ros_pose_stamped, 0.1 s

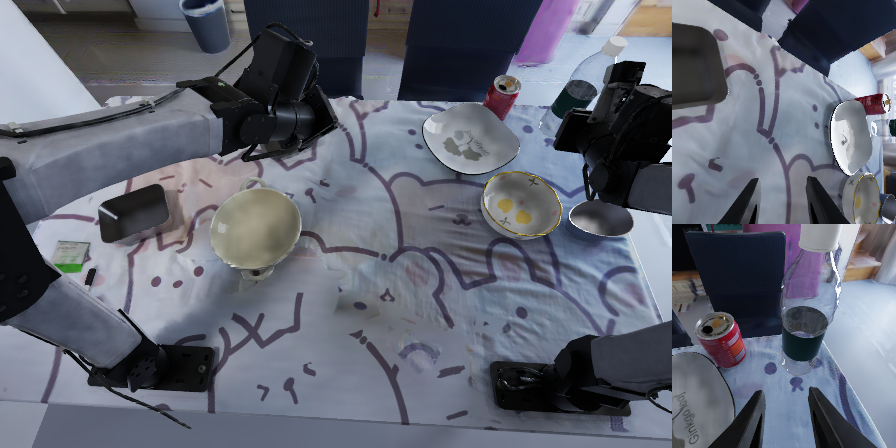R 453 -411 144, 90 -19 -39, -19 -98 4, 34. L 402 58 170, 63 -37 -69, 17 -80 57, 34. Camera -32 5 617, 46 5 -89, 5 -100 -3
right_pose: {position: {x: 0.4528, y: -0.4113, z: 0.1438}, orientation: {x: 0.831, y: -0.069, z: 0.548, w: 0.068}}
right_gripper: {position: 0.0343}
left_pose: {position: {x: 0.4016, y: 0.0582, z: 0.1696}, orientation: {x: 0.902, y: 0.177, z: 0.296, w: 0.261}}
left_gripper: {position: 0.0342}

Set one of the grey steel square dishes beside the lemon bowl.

right_pose: {position: {x: 0.4733, y: -0.4297, z: 0.1616}, orientation: {x: 0.764, y: -0.098, z: 0.632, w: 0.084}}
right_gripper: {position: 0.0344}
left_pose: {position: {x: 0.3622, y: 0.1600, z: 0.1391}, orientation: {x: 0.942, y: 0.143, z: 0.290, w: 0.085}}
left_gripper: {position: 0.0344}
